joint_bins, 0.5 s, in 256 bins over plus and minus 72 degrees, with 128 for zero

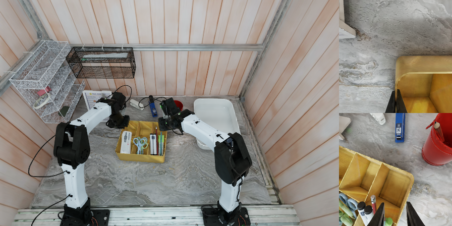R joints 34 106 86 -34 2 19, 403 -38 144, 49 31 -82, 29 -94 -18, 31. L joints -14 120 99 -57 -1 -9, 439 199 73, 19 -3 -98, -9 -100 1, 3. Camera -124 -59 878, 64 -1 -77, -1 -100 0

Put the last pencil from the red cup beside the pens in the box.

137 134 123 149 164 128 100 128 128 128 128 128 128 0
